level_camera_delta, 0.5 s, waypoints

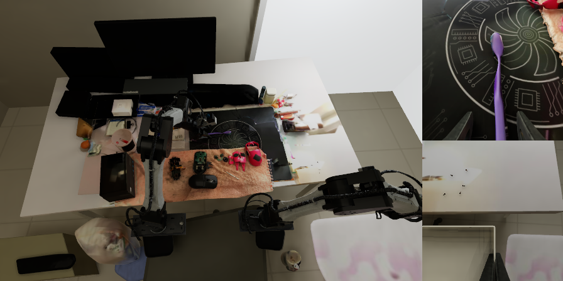R 560 886 262, -8 79 60, 99 2 12, 2. L -13 948 556, 73 68 2, 5 -2 -100, 47. Camera 968, 0 88 48, 100 0 0

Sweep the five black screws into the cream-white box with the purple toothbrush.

R500500500500500500498 L496516498499499500483
